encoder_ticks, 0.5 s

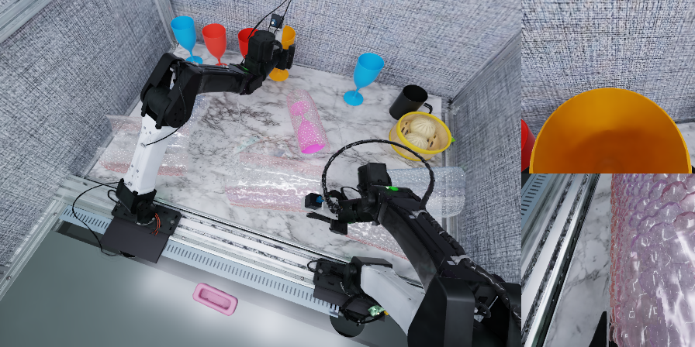R joints 13 66 27 -47 -44 -86, 128 -156 63, -9 69 -72, 98 17 4, 2. L joints -23 136 99 26 -16 -3, 636 79 173, 98 -12 -17, -12 -99 0, 80. Camera -91 -80 710, 41 13 -90, 30 -95 0
2197,2799,2360,1518,1546,1068,2,1782,3591,3177,2344,1862,2017,80

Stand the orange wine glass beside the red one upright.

2189,2798,2358,1482,1581,1060,50,1782,3610,3184,2306,1866,2005,66
